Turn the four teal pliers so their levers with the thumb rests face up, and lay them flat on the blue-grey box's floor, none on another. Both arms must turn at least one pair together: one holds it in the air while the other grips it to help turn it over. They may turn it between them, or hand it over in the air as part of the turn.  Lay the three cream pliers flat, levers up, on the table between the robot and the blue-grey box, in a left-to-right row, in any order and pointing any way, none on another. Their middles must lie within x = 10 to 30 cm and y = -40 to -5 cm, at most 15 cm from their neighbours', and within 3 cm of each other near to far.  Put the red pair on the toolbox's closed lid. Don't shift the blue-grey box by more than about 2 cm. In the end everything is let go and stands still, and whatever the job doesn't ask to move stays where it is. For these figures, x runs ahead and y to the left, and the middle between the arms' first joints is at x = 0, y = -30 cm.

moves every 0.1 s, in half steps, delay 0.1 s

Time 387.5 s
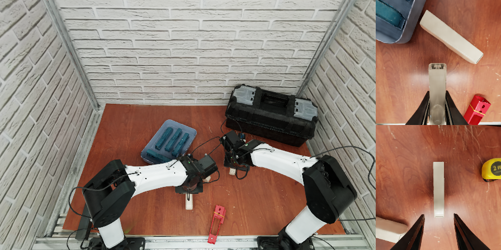C550 R555703359510592538597499477052 L505705332501597525600498501025

L494504497
hold
hold
hold
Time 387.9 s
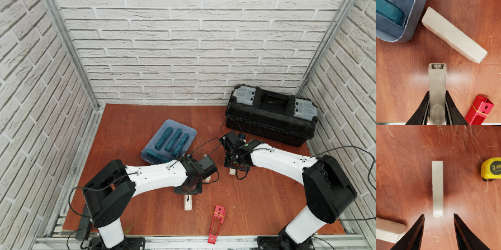C550 R556703359510592538597499477052 L504705332500597524600500501025

hold
R499532517503498503500 L507528502502500496490
R497562532504498504500 L513556502
R499578537503498506500 L511566500
R499578531 L517560501503500494490
R495552524503498506500 L518538505505500493490
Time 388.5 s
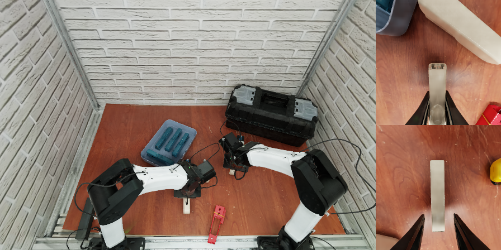C550 R557712362512592537597497476052 L502714331498597523600502501025

R495536518503498506500 L518524508505500493490
R495524510501498504500 L512516508503498494490
R500520503 L504516502
R499512499 L503514500
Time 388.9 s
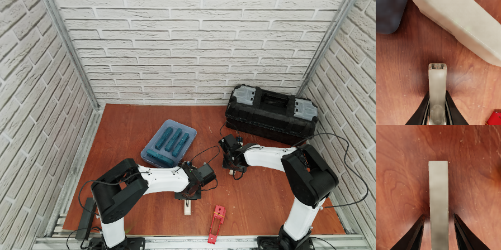C550 R557717365512592538597498476052 L504716331499597525600500500025

R499510496 L503514500
R499510493497498503460 L503514500499500499524
R499510493497498503460 L503514500499500499524
R499508493497498503466 L503512500499500499520
